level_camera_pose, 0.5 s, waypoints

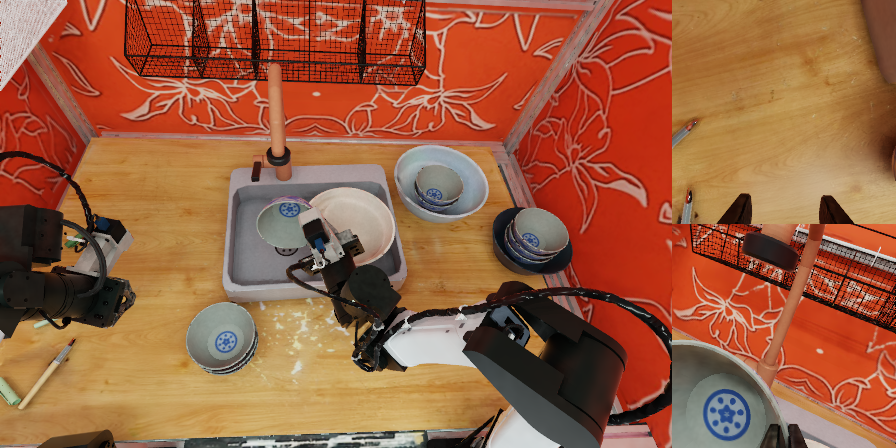R -2 510 362, -37 -12 92, 89 -34 31, 6. L -314 571 228, 9 92 38, 98 0 -21, 38. Camera 717, 5 83 56, 100 -7 0
R500628340463488592589466531006 L422643307509592538598500479038

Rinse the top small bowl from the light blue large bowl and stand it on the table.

R505636328476525594596489527000 L422643307509592537598500479038
